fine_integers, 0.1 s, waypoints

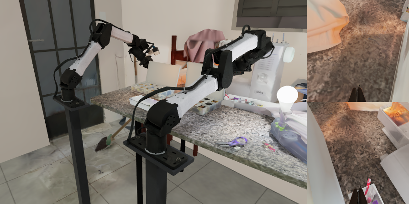R 559 -245 153, 30 71 -63, 91 -41 -3, 0. L 546 249 103, 32 -70 -64, -90 -44 4, 0. Camera -407 -710 391, 66 67 -35, 71 -70 0
55899,-24540,15341,-20804,-13258,-9572,0,54579,24861,10302,21133,-12899,9647,0

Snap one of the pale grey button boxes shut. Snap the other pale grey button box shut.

55825,-24376,15539,-20796,-13302,-9614,0,54529,24870,10981,21082,-12947,9805,0
